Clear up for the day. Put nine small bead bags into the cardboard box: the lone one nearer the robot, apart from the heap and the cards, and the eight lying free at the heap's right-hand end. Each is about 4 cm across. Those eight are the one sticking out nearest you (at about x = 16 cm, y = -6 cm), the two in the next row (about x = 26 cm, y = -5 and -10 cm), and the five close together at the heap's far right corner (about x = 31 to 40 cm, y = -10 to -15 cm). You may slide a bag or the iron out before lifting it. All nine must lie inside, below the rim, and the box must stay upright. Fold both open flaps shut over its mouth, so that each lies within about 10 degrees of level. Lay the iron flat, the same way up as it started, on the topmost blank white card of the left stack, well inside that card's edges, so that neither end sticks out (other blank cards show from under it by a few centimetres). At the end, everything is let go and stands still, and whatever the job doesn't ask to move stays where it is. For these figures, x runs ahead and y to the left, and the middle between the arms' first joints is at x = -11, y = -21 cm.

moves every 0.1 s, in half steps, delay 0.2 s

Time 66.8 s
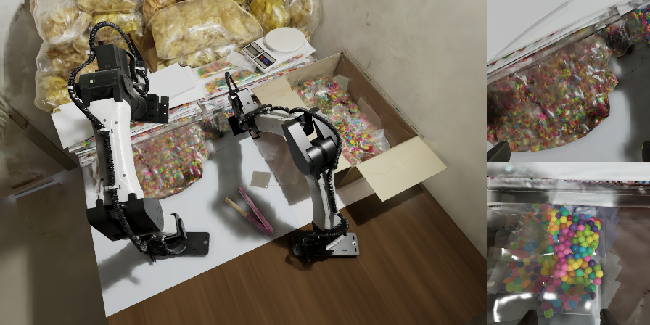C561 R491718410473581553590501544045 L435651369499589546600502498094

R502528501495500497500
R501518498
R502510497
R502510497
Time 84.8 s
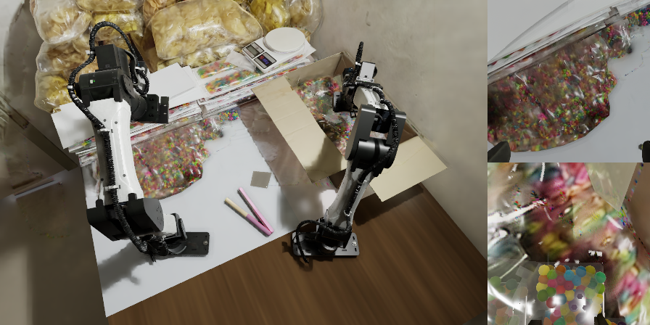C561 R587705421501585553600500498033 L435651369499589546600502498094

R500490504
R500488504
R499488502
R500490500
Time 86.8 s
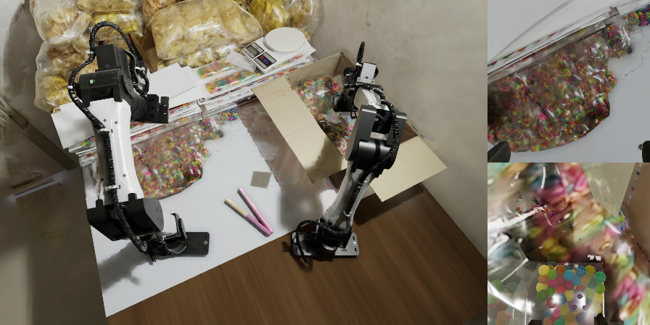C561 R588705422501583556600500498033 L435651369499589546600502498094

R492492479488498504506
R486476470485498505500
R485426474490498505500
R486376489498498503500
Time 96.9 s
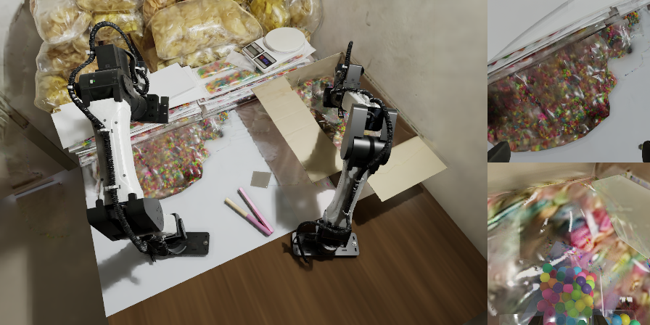C561 R581705431503573568600501494033 L435651369499589546600502498094

R485488512512492500500
R485488509512492500500
R485490509512492500500
R486490508509492501500
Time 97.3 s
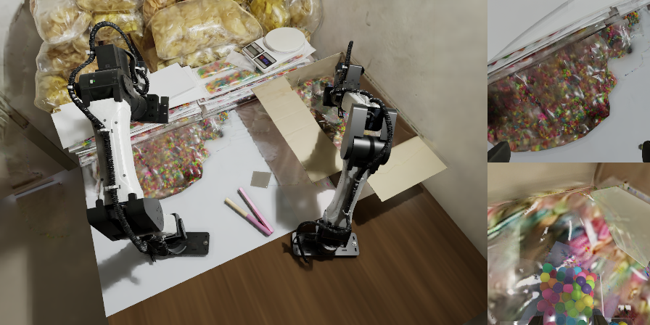C561 R581705432504572569600500495033 L435651369499589546600502498094

R487484509507494500500
R490484508506496499500
R493488503
R499490502
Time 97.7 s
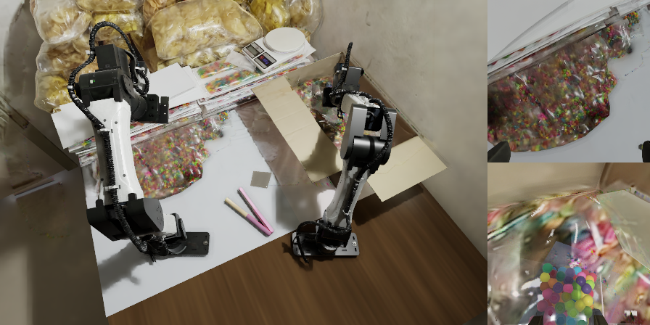C561 R580705433501570571600501497033 L435651369499589546600502498094

R500492500
R500492500
R500494500
R501494498
R501494498
R501494498
R500494500
R501494498
R501494498
R500494500
R500494500
R500494500
R501494498
R500494500
R499500494497500501514
R497508489494500501512
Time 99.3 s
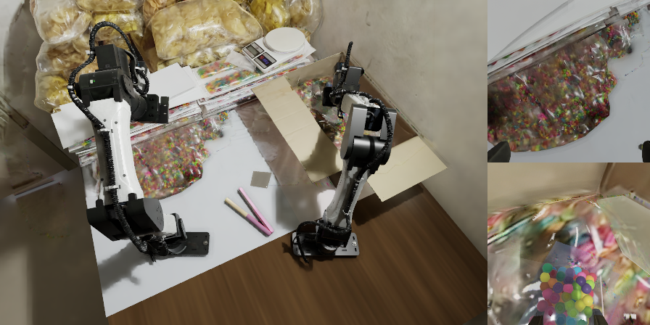C561 R580704433502569572600501497033 L435651369499589546600502498094

R495496482489498503507
R492486476486496503500
R488444478489496503500
R489400488494496501500
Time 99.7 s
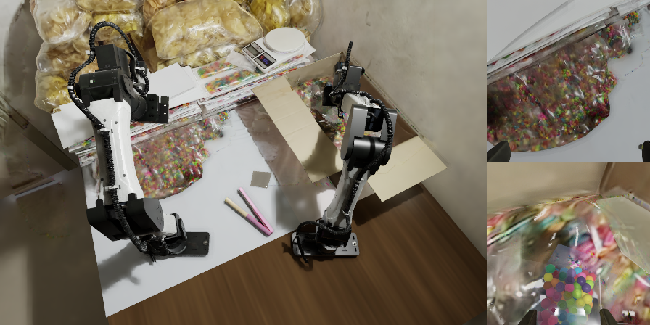C561 R580704431501571570600501497045 L435651369499589546600502498094

R472360496504494500500
R454346495509492501500
R415382477506488501500
R388418468502488501500
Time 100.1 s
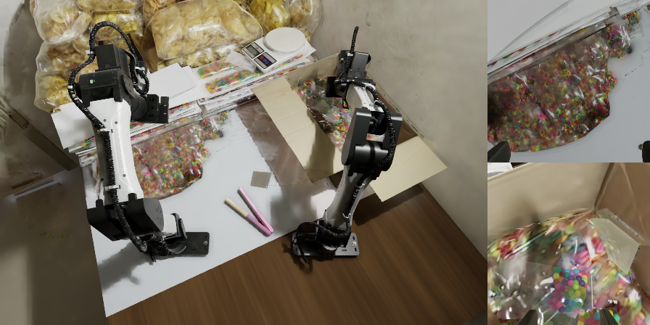C561 R579687431501569572600500498045 L435651369499589546600502498094

R362470449495488504500
R351502440493490503500
R352526431489494503500
R356532433490496501500
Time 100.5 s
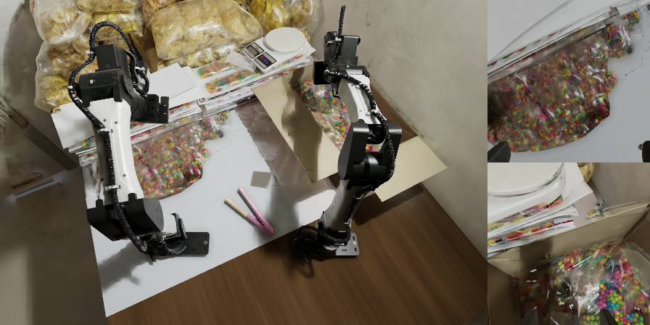C561 R556669426491563577599500511045 L435651369499589546600502498094

R361526439493498500500
R364522438496498500500
R364514443500498500500
R360510445502496501500
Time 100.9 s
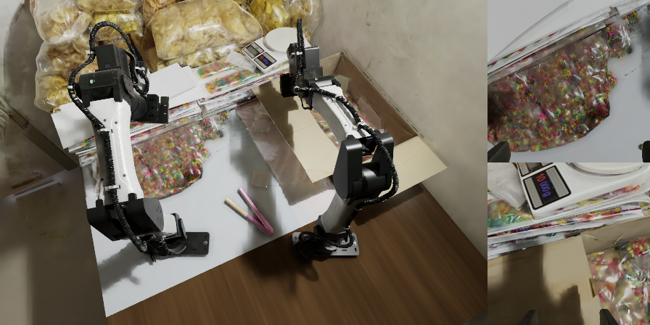C561 R528671415483565574598501522045 L435651369499589546600502498094

R357508457507494504500
R354508465511490505500
R372530486516488508500
R387556503517486511500
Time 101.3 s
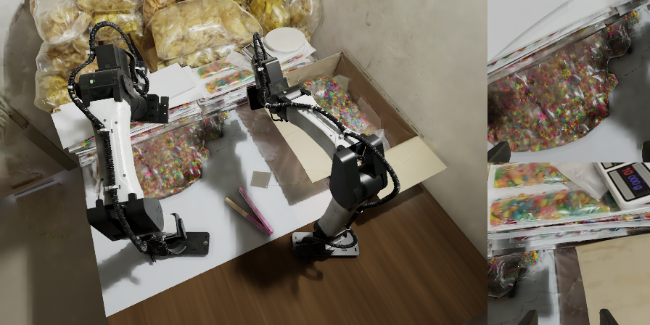C561 R502670404473563572594502534045 L435651369499589546600502498094

R425622522511486505500
R450670530507484500500
R468702539499486494500
R473706547495486492500
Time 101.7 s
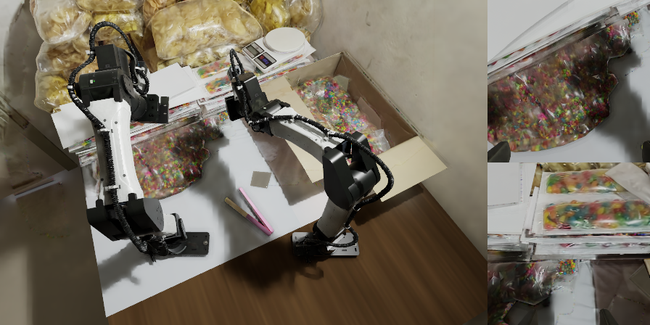C561 R489681402465558573591502542044 L435651369499589546600502498094

R464666565498492496500
R465634575498496499500
R467586571
R464544569506500506500
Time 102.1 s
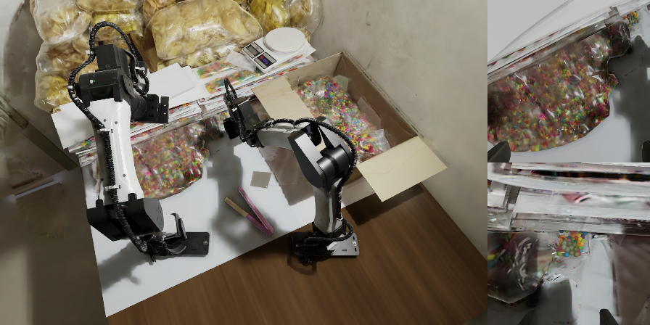C561 R486709406465565567588499547044 L435651369499589546600502498094

R475516551508500505500
R485516535505500503500
R494526520
R498532518
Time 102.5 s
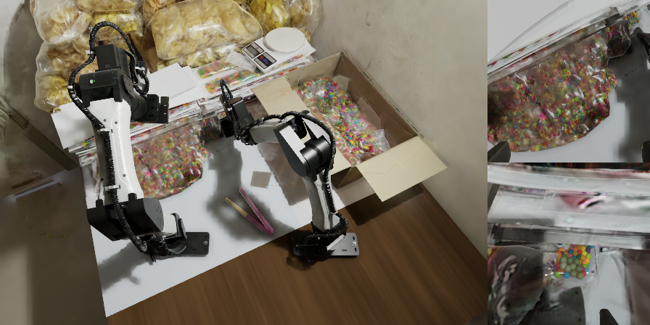C561 R481714413464564568588500547044 L435651369499589546600502498094

R499532516
R499532516
R500528512
R500518507
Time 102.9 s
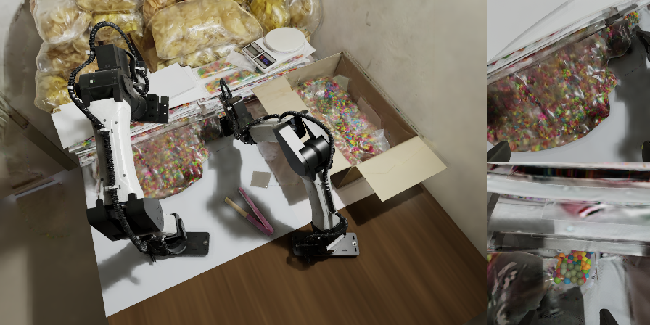C561 R481716414464563568588500547044 L435651369499589546600502498094

R497504505
R497496505
R498496503
hold
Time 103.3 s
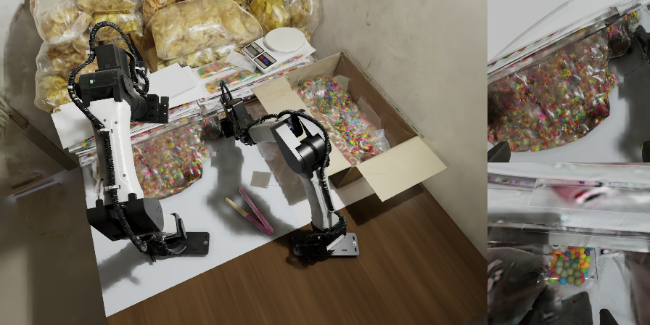C561 R481718415464564568588500547044 L435651369499589546600502498094

R502504497
R502504497
R502504497
R502504497
R502504497
R502504497
R502504497
R502504497
R502504497
R502504497
R502504497
R502504497
R502504497
R496512507498496499500
R489518517498490499500
R485526531498488499500
R481524542500490500500
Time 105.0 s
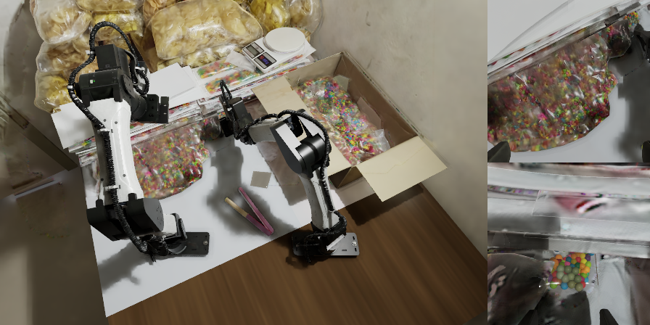C561 R481719415463564567588500548044 L435651369499589546600502498094

R480514539502492501500
R481508530503494502500
R484504521
R488504516
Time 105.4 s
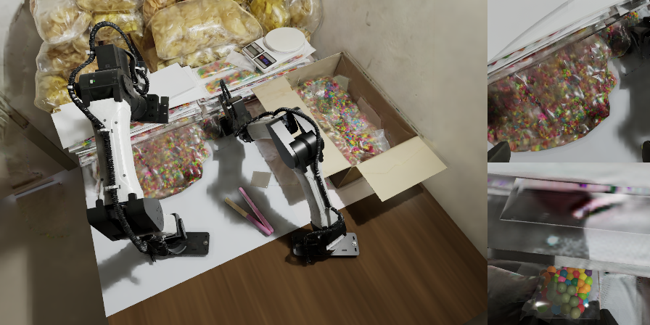C561 R479724421461564566586500551044 L435651369499589546600502498094

R491504511
R493504507
R495504504
R495504504
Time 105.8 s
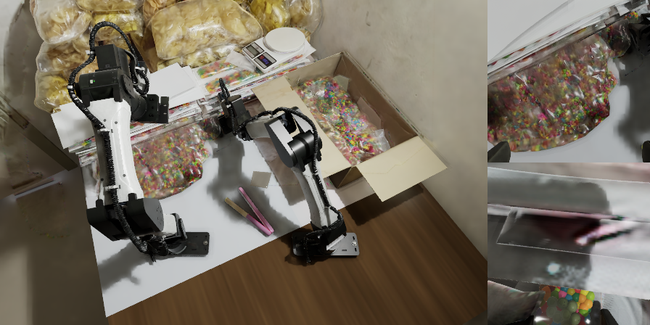C561 R478724422460563566586500551044 L435651369499589546600502498094

R495504504498498499495
R496504502498498499495
R497504501498500499492
R501504498498500499492
R501504498498500499492
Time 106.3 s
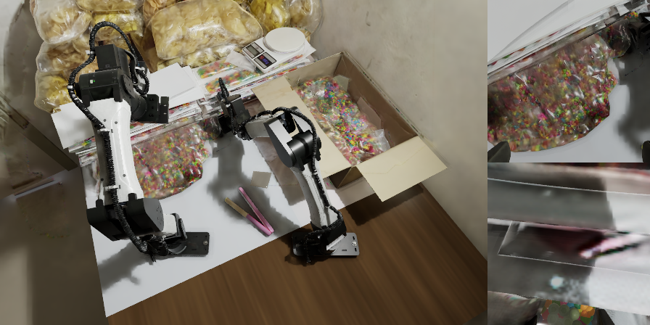C561 R477724423459563566585500552038 L435651369499589546600502498094

R502504497498500499492
R504504498498500499492
R503504499498502499495
R503504499498502499495
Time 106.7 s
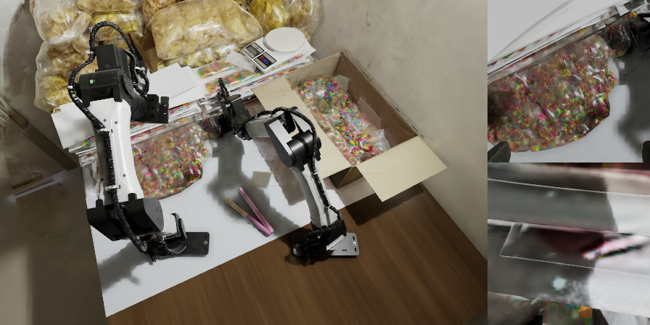C561 R477724423459563566585500552033 L435651369499589546600502498094

R515492483495502497506
R526478467492504495500
R544446440490508494500
R562414416488512490500
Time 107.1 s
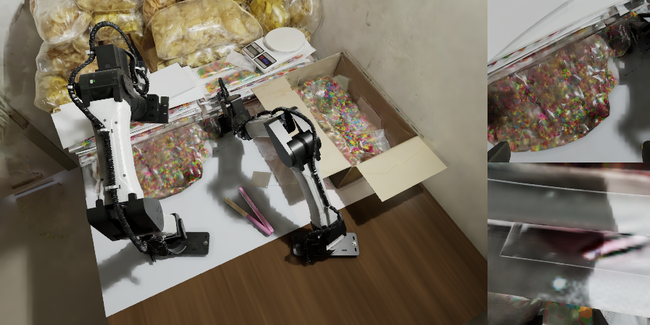C561 R477724423459563566585500552033 L435651369499589546600502498094

R565368408493518493500
R555326416501522498500
R552306421506524501500
R548310417508520503500
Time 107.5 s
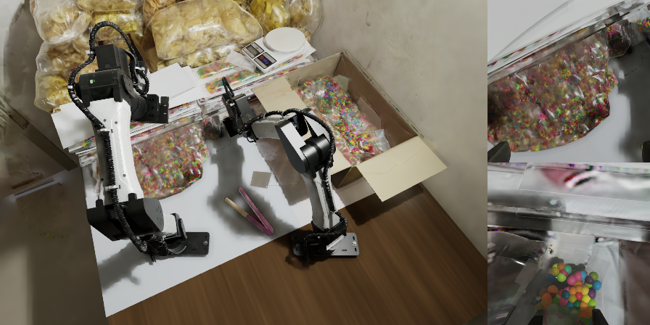C561 R485715412465570562587500549033 L435651369499589546600502498094

R566338425505518503500
R588362439505516503500
R622394468505518503500
R650416490505520503500
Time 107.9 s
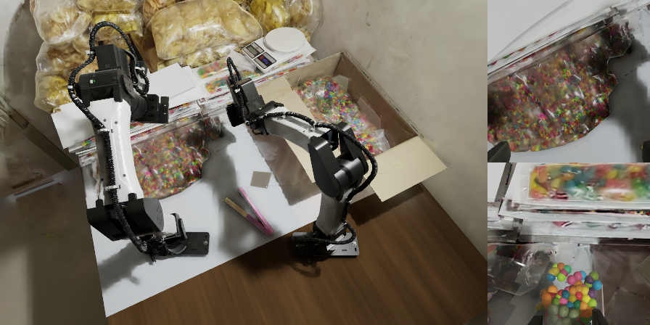C561 R492683402467566568590500544033 L435651369499589546600502498094

R675452511503520502500
R672476516502514501500
R663488515502508501500
R653488516504506500500
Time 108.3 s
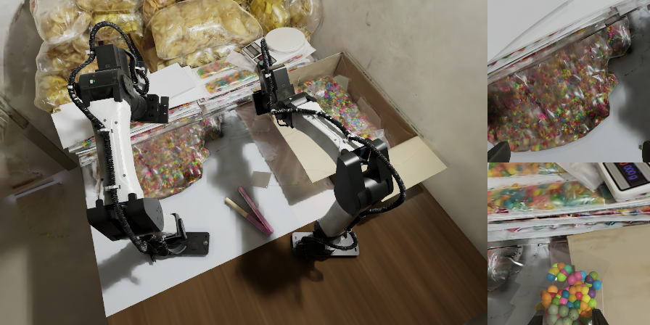C561 R520674406478565573596500529033 L435651369499589546600502498094

R649480518506504501500
R646474519508504503500
R646474523508504503500
R645472532509504501500
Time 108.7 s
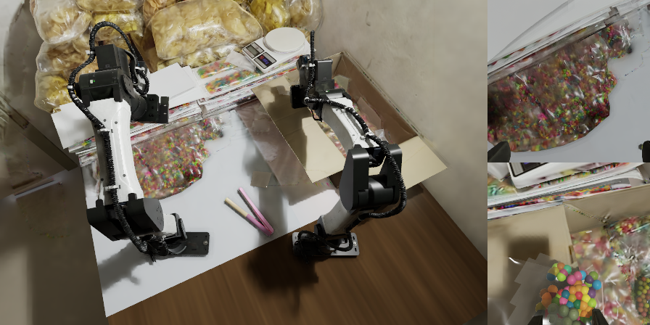C561 R550676411486567573598501518033 L435651369499589546600502498094

R646468546513506499500
R649466553515508498500
R639480554519508496500
R627492554522508495500
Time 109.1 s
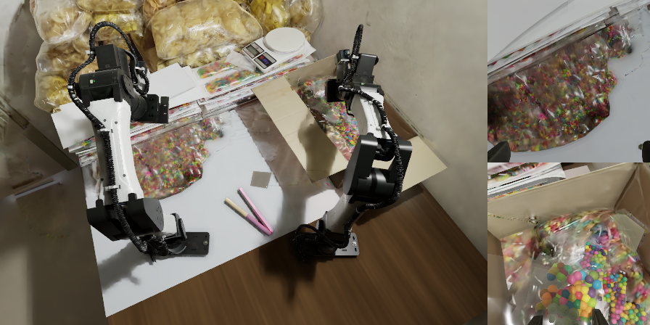C561 R578676417494566575600501508033 L435651369499589546600502498094

R593536544521506497500
R568564542522504495500
R536586530517502496500
R512608515510500499500
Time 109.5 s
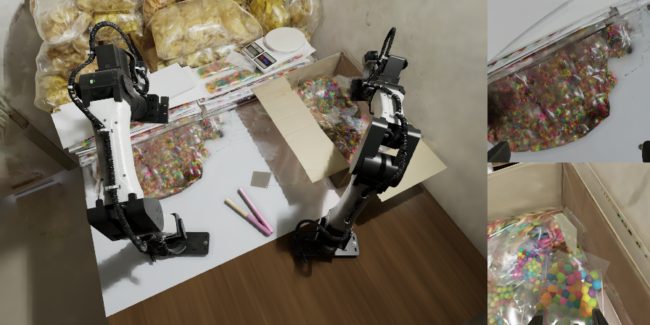C561 R598685422500565576600501499033 L435651369499589546600502498094

R502586508508500498500
R500556507510500499500
R503510514515500495500
R502486515517500496500
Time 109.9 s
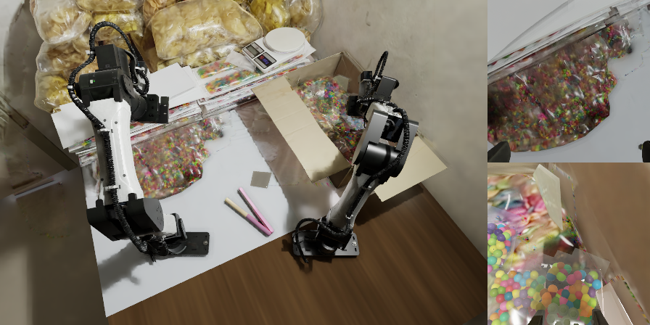C561 R599704421499569573600503498033 L435651369499589546600502498094

R501484510514500497500
R500488507511500497500
R500490504508500498500
R498490503508500498500
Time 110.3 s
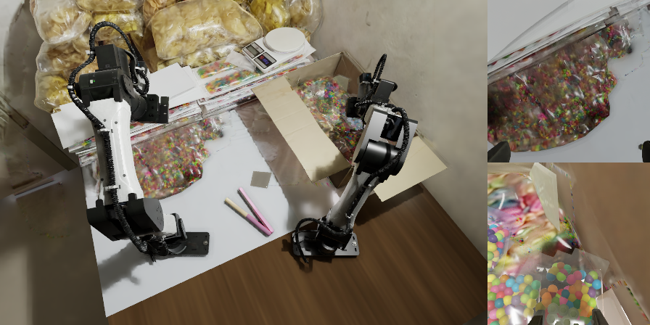C561 R599705423500566575600502498033 L435651369499589546600502498094

R498490503508500498500
R498488503507500500500
R500484504506500499500
R500486504
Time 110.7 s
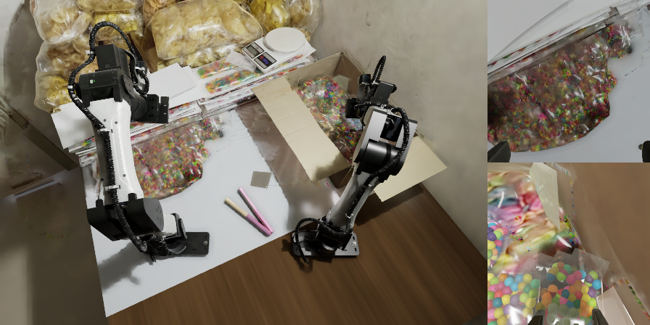C561 R599706423501565576600501498033 L435651369499589546600502498094

R498488503
R499488502
R497490501
R497490501
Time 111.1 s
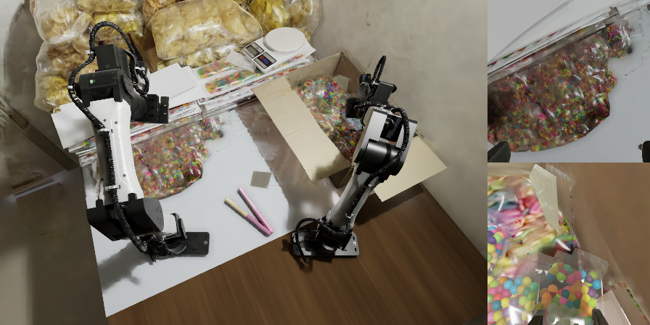C561 R600706423501564577600501498033 L435651369499589546600502498094

R497490501
R497490501
R499490502
R500490500
R500492500
R500492500
R500494500
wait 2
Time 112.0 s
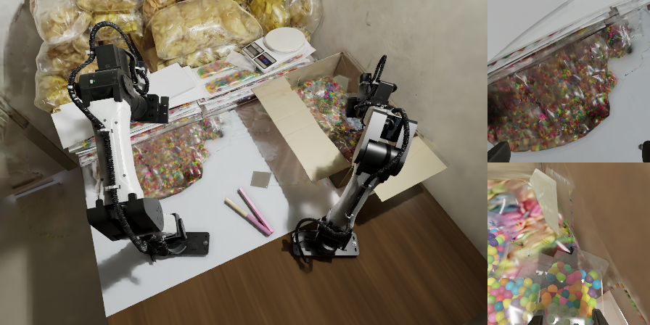C561 R600705423501564577600501498033 L435651369499589546600502498094

hold
R498506496496500502514
R495512492493500503509
R491498480490500505500
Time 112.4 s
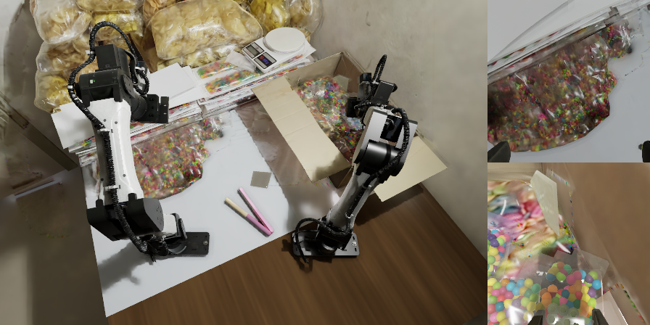C561 R600704423501564577600501498035 L435651369499589546600502498094

R489484469486500508500
R484438462487498506493
R482402461490498505493
R488364452493496503490
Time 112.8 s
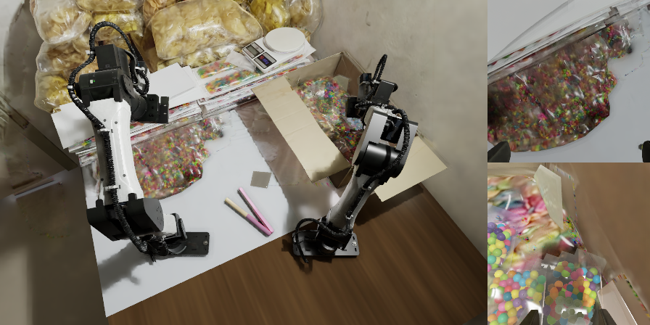C561 R598703421500566575600502498041 L435651369499589546600502498094

R491352440494494501493
R504382408490494501490
R516418380486494500494
R531472345476496504491
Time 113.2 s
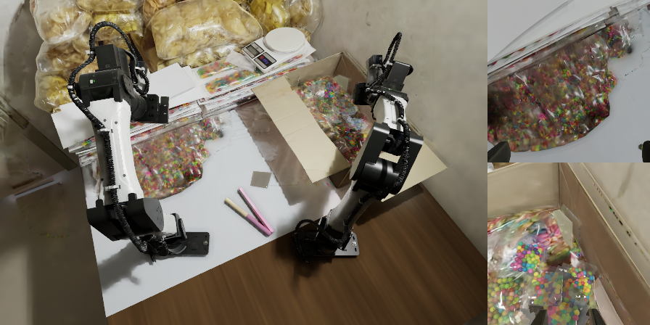C561 R597677415499563578600502500028 L435651369499589546600502498094

R537502327472496504494
R537520318471494505491
R530534313470492507493
R527538318471488508493
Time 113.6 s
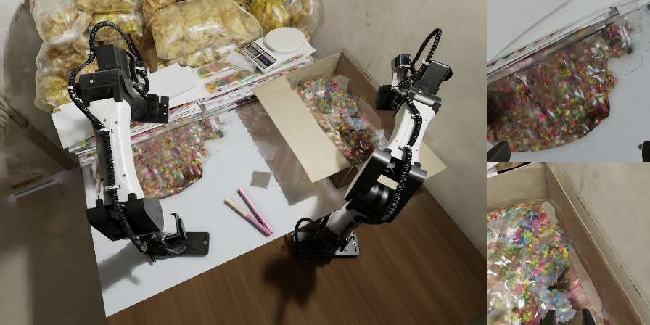C561 R605663393503564576600499496017 L435651369499589546600502498094

R528534324476488508500
R528532336486480503491
R528524350497474498493
R531542357511474497500
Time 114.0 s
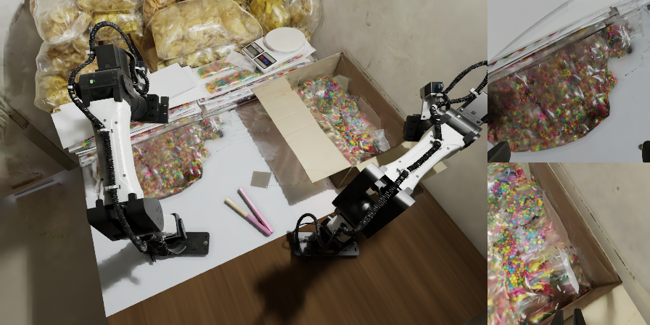C561 R617663364508571570600497492004 L435651369499589546600502498094

R536564360522474499500
R543590378526480507500
R542612399529482514500
R523608453532486513500
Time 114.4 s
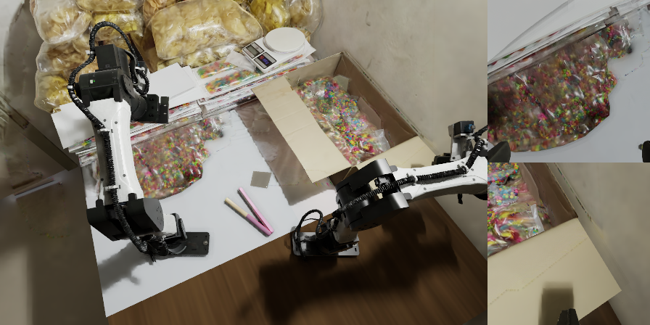C561 R629667337513567573599489492000 L435651369499589546600502498094

R506596490531490510500
R470588533528490515500
R452584557525492520500
R442556563519494526500 L517500515514506497495
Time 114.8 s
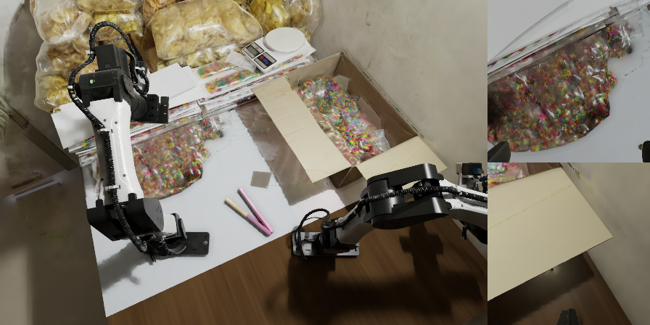C561 R634683327509558581600494493000 L435651369499589546600502498094

R441520557511496528500 L535498531528510494495
R462458542504500519500 L567514533538520488485
R473424532499504516500 L597516530547528485488
R476406539497504517500 L625528522555536480478
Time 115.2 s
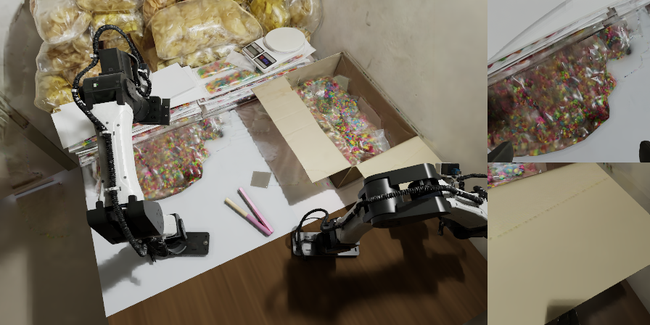C561 R627690334502556583600501496000 L437654370501588548600502495087

R471396546494502520500 L642532523560540476484
R464408553491504522500 L653534523565544472476
R462424557484508525500 L657526528569544470484
R458444568481510523500 L662512528573544466477
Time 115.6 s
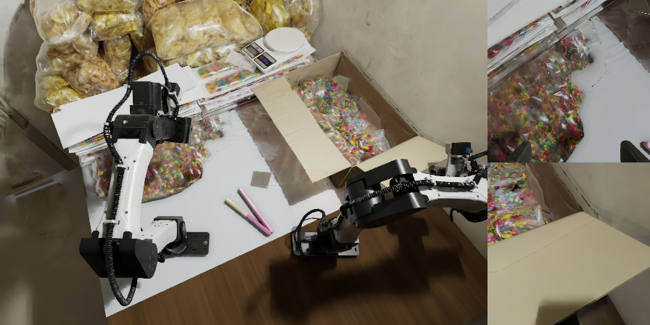C561 R628673340507556583600494496000 L456666368518577561597497474059

R457456577477512521500 L663498527577546461485
R455478583475512517500 L663486522579544457476
R460492586473514514500 L662478517581544454484
R465514589470514510500 L655494512569542458480
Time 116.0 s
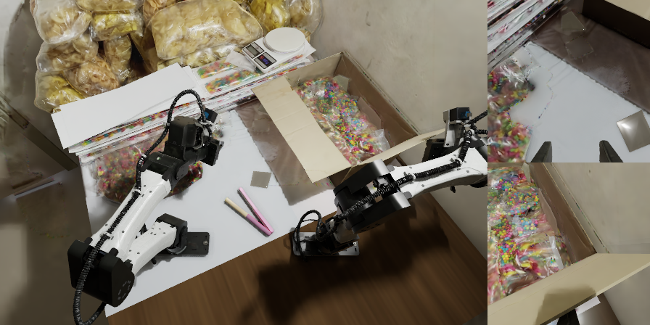C561 R621660353504561579600497497000 L482681366545559567585496447030

R471526591471514505500 L648516513556538464488
R480546592470512503500 L641520515541532469488
R488564594468512501500 L636510517535526470500
R495588587468510501500 L632472526535520467500
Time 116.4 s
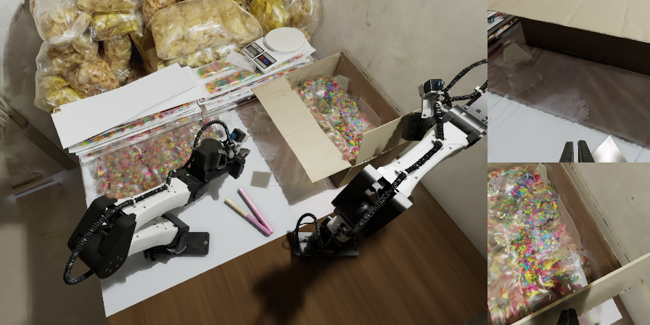C561 R610659368501570572600499499000 L505695364567542562569498427002

R495600575469508500500 L631448535535516463500
R504600554475508498500 L633432548532514464500
R505604541475508498500 L627438549528512466500
R508604521476506501500 L599448538521508473500
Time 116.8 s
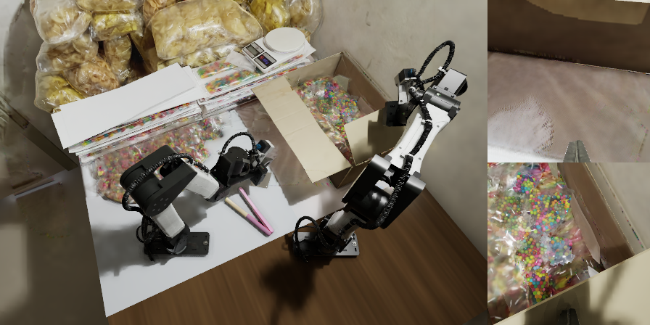C561 R604668383500578562600500501000 L527705366578534552556499417000

R507600507477506502500 L576460526516506479500
R510580499480506502500 L544466513511504483500
R508562498485504502500 L525472509508502486500
R508550503486504500500 L513476506507500488500
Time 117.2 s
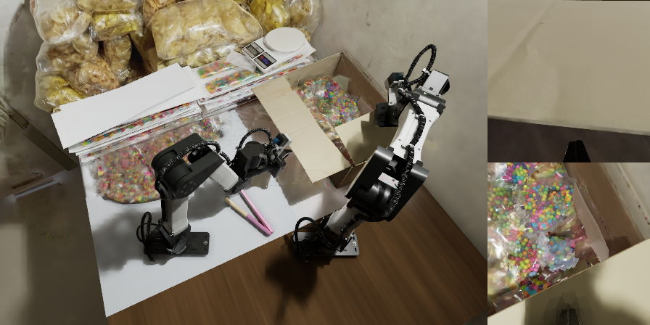C561 R604676385500581558600501499000 L539702370582526551553500415000

R506548501487502501500 L513478506506500490500
R506550501486502503500 L511480505506500490500
R504550500486502503500 L511482505505500492500
R503544499487502501500 L511482505505500492500
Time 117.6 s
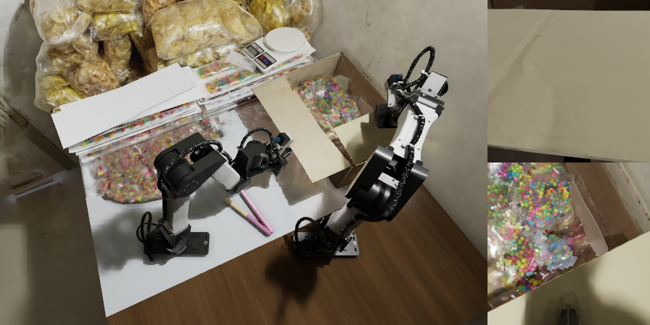C561 R604678385501582558600500498000 L540701371583524551552501415000

R502528497490502501500 L508484503504500493500
R502510497 L505490503
L502496501
hold
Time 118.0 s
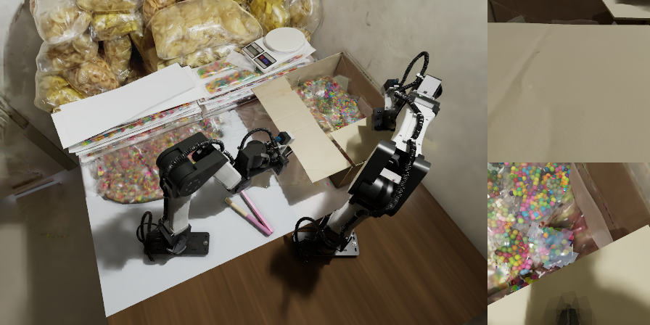C561 R605684385500585553600501498000 L542698371584519551552501415000

hold
hold
hold
hold
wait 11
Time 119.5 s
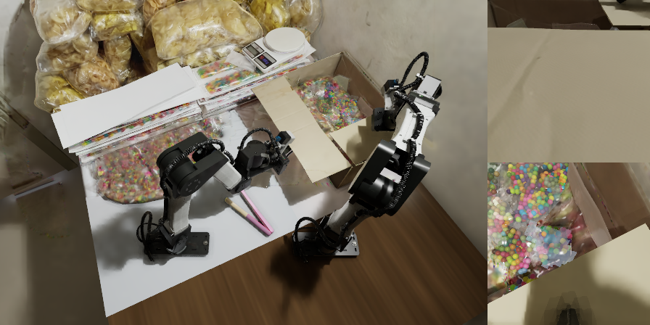C561 R605684385500585552600501497000 L542698371584519551552501415000

hold
R501496503
R493486489495496504500 L497502498493498507500
R484474473490494508500 L494502494489498514500
R492442460493494507500 L496468495489498514500
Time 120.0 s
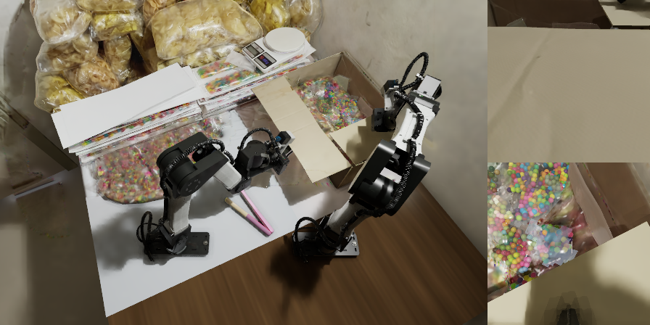C561 R604684384500586552600502497000 L542699371584520551552501415000

R499416452497492505500 L496422500492498509500
R524402428501498503500 L503392507496496507500
R538400406504502500500 L506390509495496508500
R540418398502506501500 L518406513490496515500
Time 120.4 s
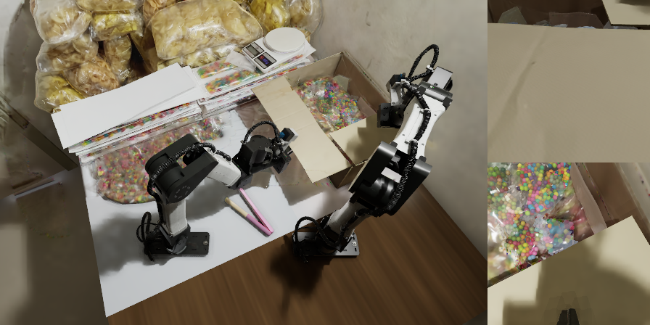C561 R606674381499587550600503497000 L542694371582528549552499414000

R534426401504506500500 L524420515487496520500
R518436426507502497500 L538432519484496525500
R511448445507498497500 L544442520484496530500
R494464468507494497500 L556462528482496533500
